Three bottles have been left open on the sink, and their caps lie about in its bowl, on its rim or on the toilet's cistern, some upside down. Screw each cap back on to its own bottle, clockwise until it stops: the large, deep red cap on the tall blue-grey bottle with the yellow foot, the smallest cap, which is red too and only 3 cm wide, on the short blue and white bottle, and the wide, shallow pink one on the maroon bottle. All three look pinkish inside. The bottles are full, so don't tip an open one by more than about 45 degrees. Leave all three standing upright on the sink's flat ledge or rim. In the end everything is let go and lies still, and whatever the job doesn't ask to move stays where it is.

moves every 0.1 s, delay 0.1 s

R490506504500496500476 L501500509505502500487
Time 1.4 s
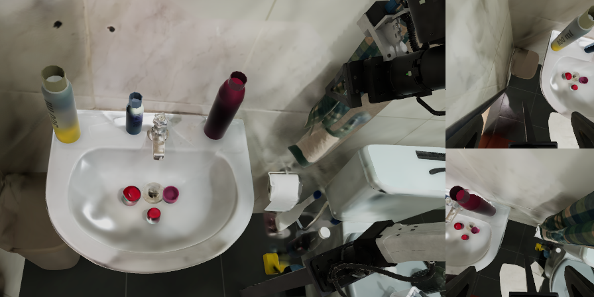C558 R582601340482588544593500538094 L439603285482587545592498540094

R480512507500492500476 L503500518510504500487
R464520508502483499487 L504508532517507498494
R451525507503476498500 L506510543523509497500
R437527499504467497500 L508517551527511496500
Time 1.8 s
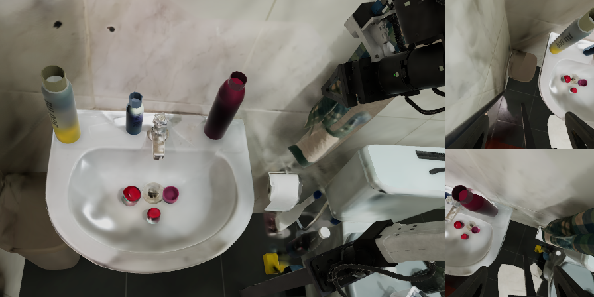C558 R577605341480588543589499545070 L439608289485586549592495538082

R430526492505463497500 L508519556530512496500
R424518483507460498500 L508526558529513494500
R421510477508459500500 L507528559529514494500
R421509471507459500500 L507522556530515495500
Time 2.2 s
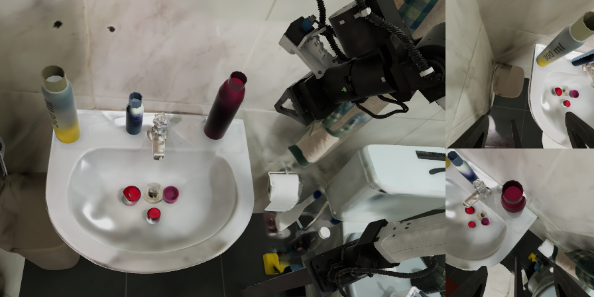C558 R555613337469588535567494574070 L441624300496577564594482528082

R422511466507459499500 L508520553530515495500
R423514463506460499500 L509515547530515496500
R424516461506462499500 L510509542530515498500
R426522462505464498500 L509504537530516499500
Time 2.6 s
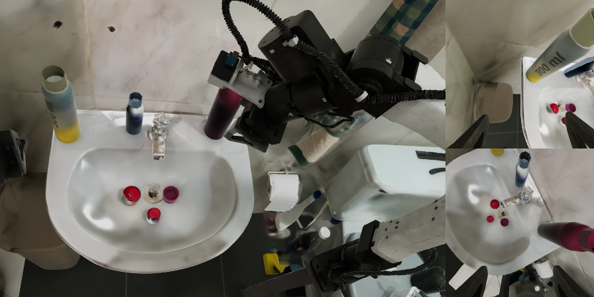C558 R532621325461589523530489595070 L443639312509563578595471513082

R428528464505466497500 L509502533530516500500
R432538469504469496500 L509499528530516501500
R436546473504472495500 L510498524529517502500
R443555481503476495500 L510494521529517504500
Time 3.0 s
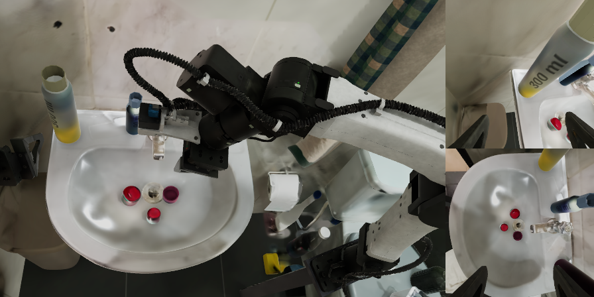C558 R511633313462592512496485599070 L445648319521545587594467494082

R447561486503478494500 L510493518529517505500
R457567498502482494500 L510493513529517506500
R462571508501486494500 L510493510528517507500
R472575513501489494500 L508490510529518511500
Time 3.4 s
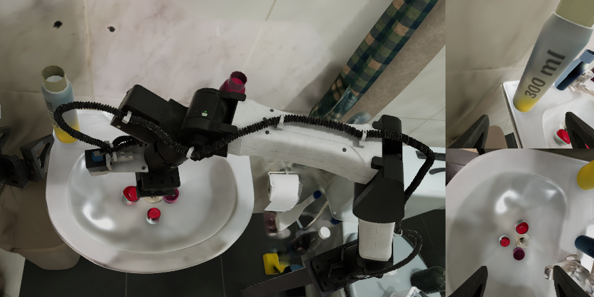C558 R496656310469595506475485596070 L448653324532527591593472475082

R476576515500490494500 L506487510531518513500
R486572516500492493500 L507492507527516513500
R493566518500494493500 L507496504524515512500
R499549514500496494500 L506495501519511510500
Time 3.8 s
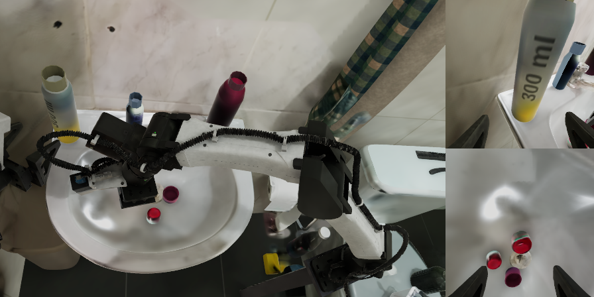C558 R491682313479598504465488593070 L450657327544510589590485458082

R502534510500497495500 L505497500514509507500
R500517506500497498500 L503495500509506505500
R498507504 L501493501507504504500
R498504504 L499494501505503502500
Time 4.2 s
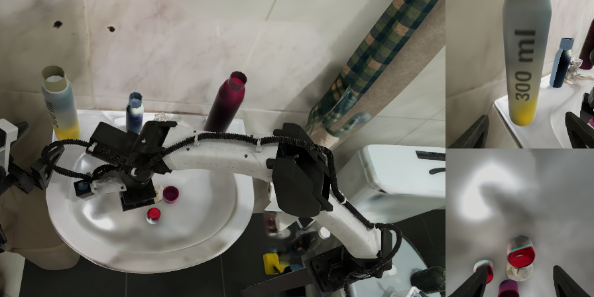C558 R492692315483599503462491592070 L452658327549503587587495451082

R499504504 L499496501503503501500
R500504503 L499498501502502501500
R501505503
R503506501
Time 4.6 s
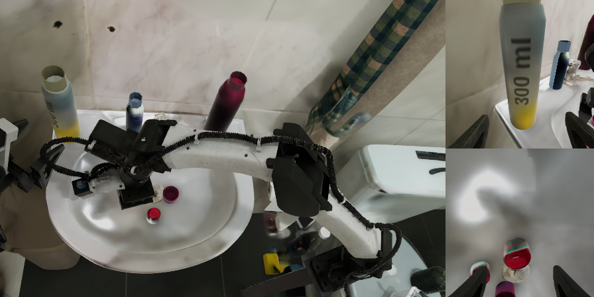C558 R490691316482598504461489592070 L452657327550502586587498450082

R503505499
R503502499
hold
R500498499
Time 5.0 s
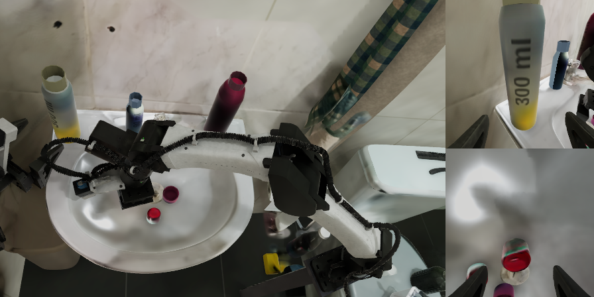C558 R491693316483598503461490592070 L452657327551501586586499449082

hold
hold
R502500499
R502501499
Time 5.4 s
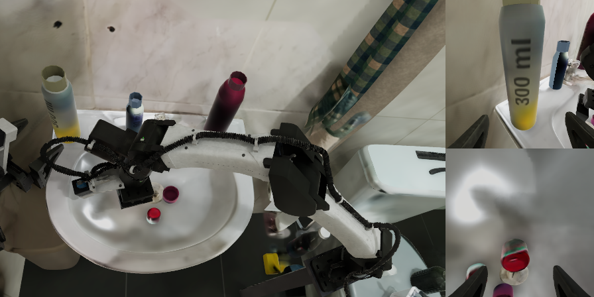C558 R490693317482598504461490592070 L452657327551501586586499449082

R502500498
R502500499
R502500499
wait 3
R502501499
R504502500500500501500
R508512500
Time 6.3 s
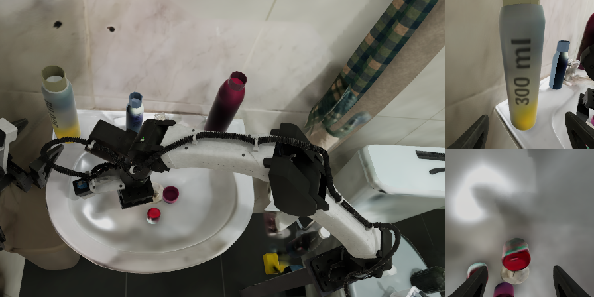C558 R491693316483598503461490592070 L452657327551501586586499449082

R511520501
R507522503501500502500
R500520506501500504500
R493514507502500506500
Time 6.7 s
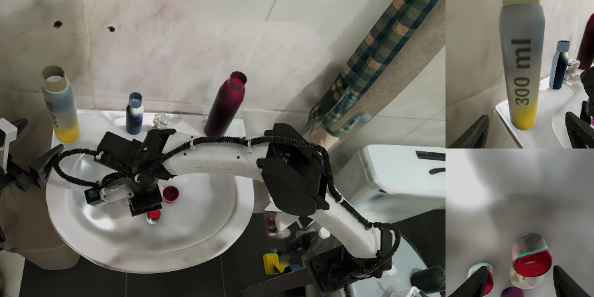C558 R497701315489599501461494592070 L452657327551501586586499449082

R493514506502500505500
R496512503501500503500
R498511502
R500511501
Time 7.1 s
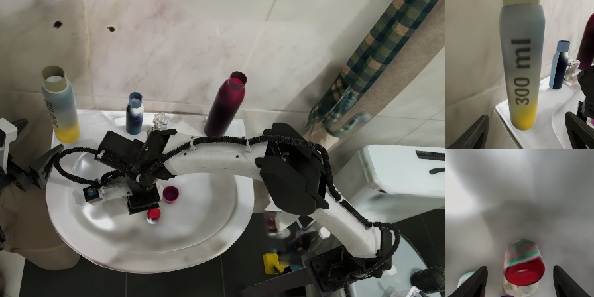C558 R495702316485599503461492592070 L452657327551501586586499449082

R500510501
R500509501
R500509501
R501508501
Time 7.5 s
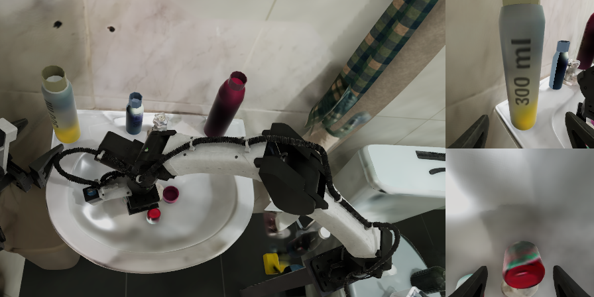C558 R495703317484599503461491592070 L452657327551501586586499449082

R502507501
R501504501
hold
hold
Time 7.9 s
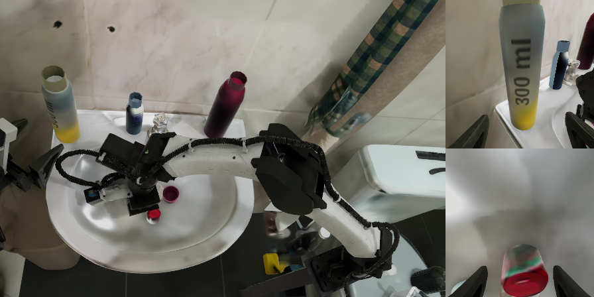C558 R495705317484599503461491592070 L452657327551501586586499449082

hold
hold
hold
R501499500500500500460
R501499500500500500460
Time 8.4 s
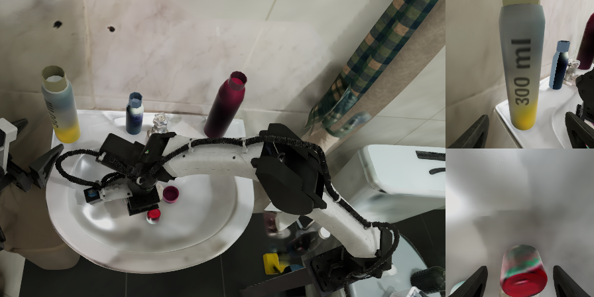C558 R495705317484599503461491592060 L452657327551501586586499449082

R500499500500500500460
R499498500500500500460
R499498500500500500460
R499498500501500500460
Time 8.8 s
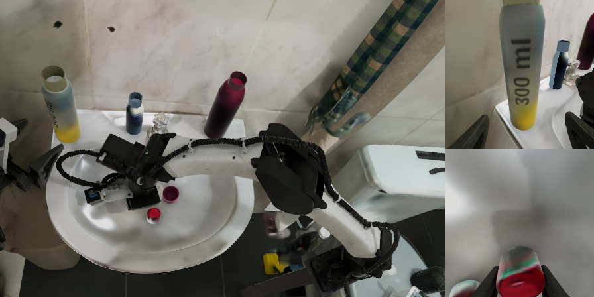C558 R495705317484599503461491592043 L452657327551501586586499449082

R495486500501500502490
R492475500501499503490
R491468496501499502490
R490460492500498502490
R488445489500495502490
R487432488501491502490
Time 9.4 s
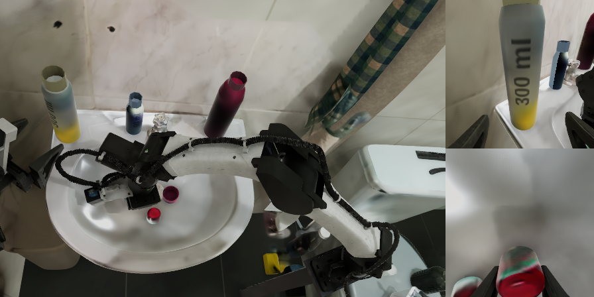C558 R495704317485599502461492592043 L452657327551501586586499449082

R489414482501482504490
R492400476501474505490
R503389474502467505490
R512385473502462506490
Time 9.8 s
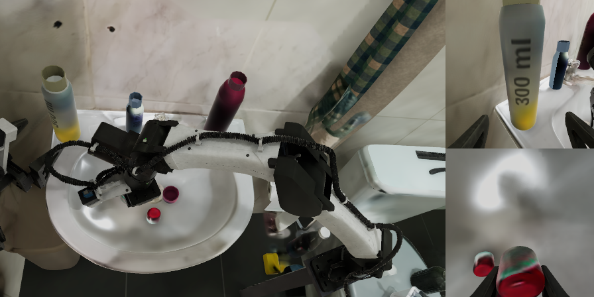C558 R493688313485599500447492584043 L452657327551501586586499449082

R527388479502461505490
R536392486502462504490
R543397488503463505490
R547401487503463505490
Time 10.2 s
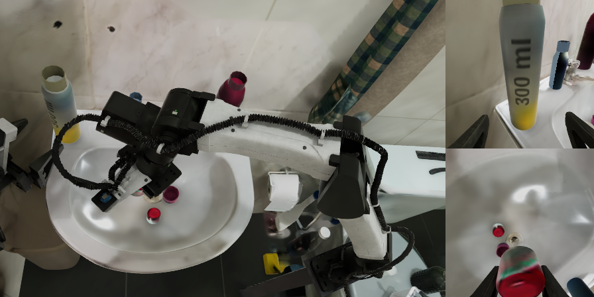C558 R499659308481598497421486560043 L452657327551501586586499449082

R551404488504466507490
R553407489504467508490
R546424489504473507490
R539440490503478506490
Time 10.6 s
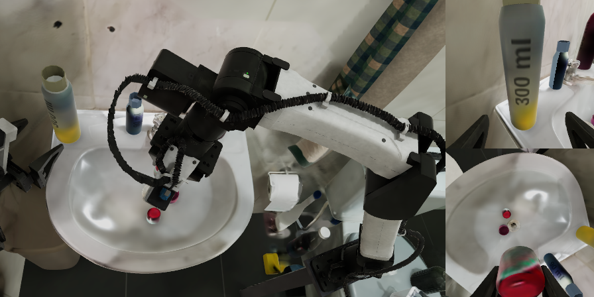C558 R511634306476597494407478531043 L452657327551501586586499449082

R525464492502485503490
R516480494501490501490
R510484495500495502490
R508484495500497502490
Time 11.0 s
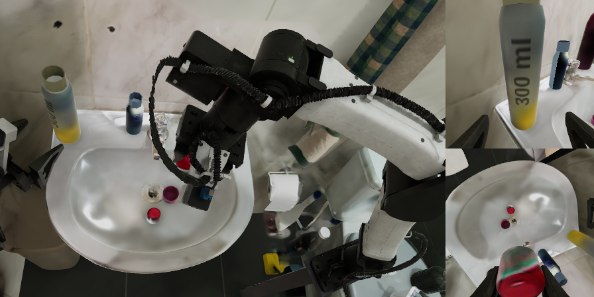C558 R517627305475597493404477517043 L452657327551501586586499449082

R508484495
R508484496
R508484496
R508484496
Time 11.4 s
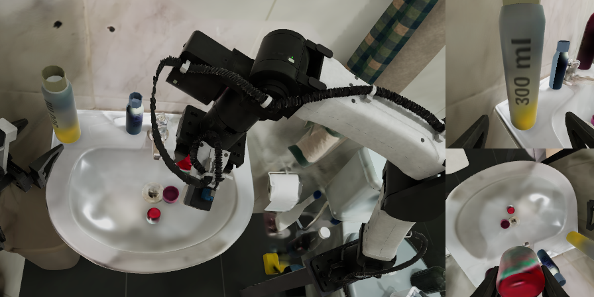C558 R517627305475597493404477515043 L452657327551501586586499449082

R507484496
R505484497500500503490
R503487498500500503490
R501493499
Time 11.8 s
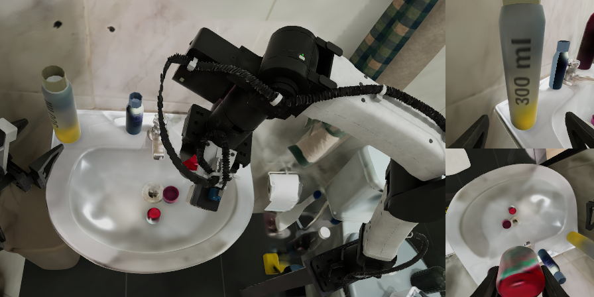C558 R519624304475596492404476515043 L452657327551501586586499449082

hold
R499503501
R498503501
R498503501
R498503501
R499503501
R499503501
R499503501
R499503500
R499503500
R499503500
R499503500
R499503500
R499503500
R499503500
R499503500 L502503506498499499500
R499503500 L503507512496498498500
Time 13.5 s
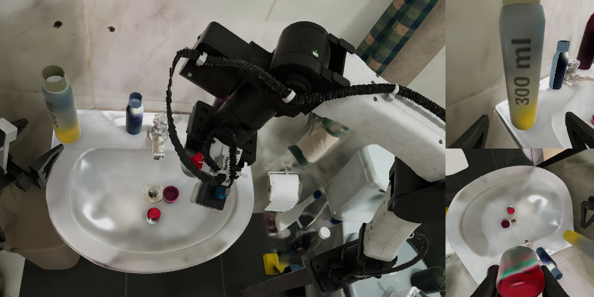C558 R519622304473596492405474515043 L452657327551501586586499449082

R499503500 L508508520497498498500
R499502500 L512509527497498498500
L517508529499499499500
L517505528500499500500
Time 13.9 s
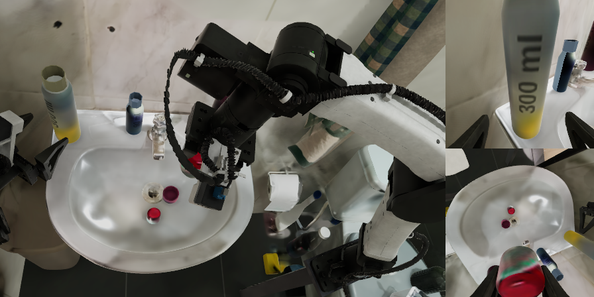C558 R519623304474596492404475515043 L454658332551502586586497449082

L513501522501499500500
L511499518501500500500
L507500511
L504501507
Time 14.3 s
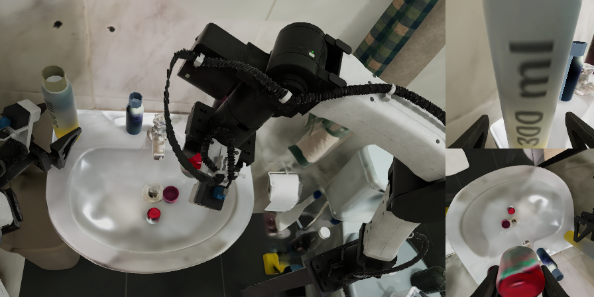C558 R519623304474596492404475515043 L458658338552501585585499448082

L503503504
L503503504
L503503504
L504503503
L503502502
